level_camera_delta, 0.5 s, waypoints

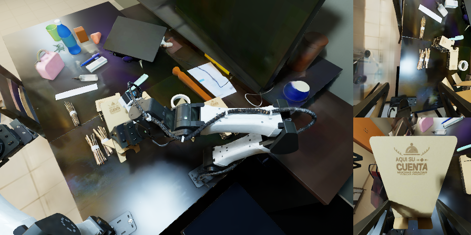R -166 525 283, -79 56 26, 55 47 69, 89. L -429 472 199, -11 89 44, 72 -23 66, 93. Camera 767, 1 85 53, 100 -1 0

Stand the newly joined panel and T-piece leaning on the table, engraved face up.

R507576467542472485489 L510492495501500497501
